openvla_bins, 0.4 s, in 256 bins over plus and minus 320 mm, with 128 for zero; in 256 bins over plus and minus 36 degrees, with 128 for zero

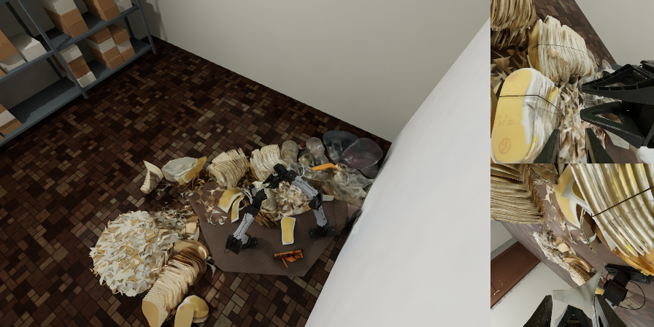R 153 164 1902, -75 42 51, 60 75 26, 42. L 121 201 1865, 25 -49 83, 76 -43 -48, 26. Camera 1973, 0 -55 -83

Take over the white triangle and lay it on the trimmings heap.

128 128 128 129 128 128 102 128 128 128 128 128 128 73
